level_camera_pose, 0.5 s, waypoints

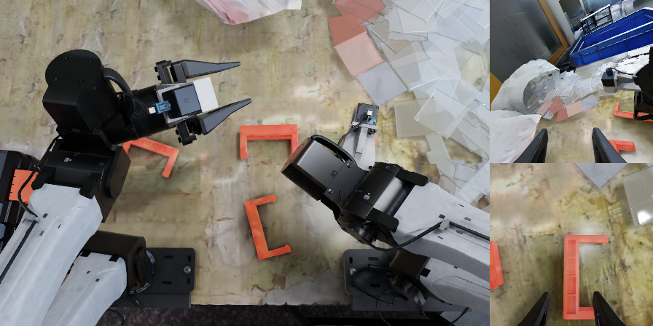R 129 668 165, 12 87 48, 97 -1 -22, 45. L -41 481 231, 93 11 34, 26 45 -85, 45. Camera 708, -6 97 26, 100 6 0
R532667291512587548597499478045 L490620308593511534526545415045

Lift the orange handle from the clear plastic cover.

R532667291513587548597498477046 L490618307593509535526549417046
